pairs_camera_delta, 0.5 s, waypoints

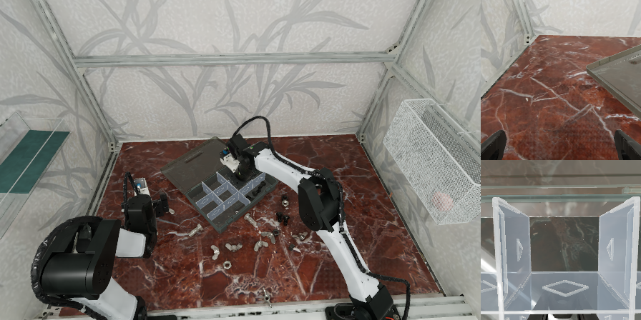R -14 87 972, -25 43 87, 74 -50 45, 23. L -327 127 875, -31 -42 85, 95 -18 26, 93. Camera 816, 0 -67 -74

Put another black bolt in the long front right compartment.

R: position x=+5 y=-12 z=-21 grip=+15 | L: position x=+0 y=+0 z=+0
